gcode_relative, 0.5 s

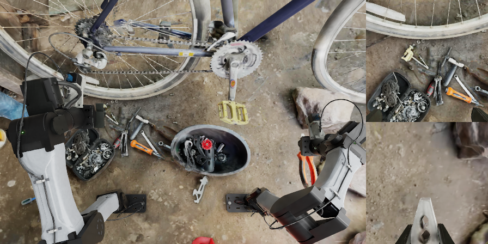R 218 -454 116, 32 -5 -95, 2 -100 6, 27. L 279 303 306, 49 -1 -87, -2 -100 0, 92. Camera 50 19 910, 31 -1 -95, -1 -100 1

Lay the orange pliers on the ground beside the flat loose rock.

T1 G91 G1 X-16.9 Y-23.4 Z-43.9 A2.4 B1.6 C-6.1 S0.0
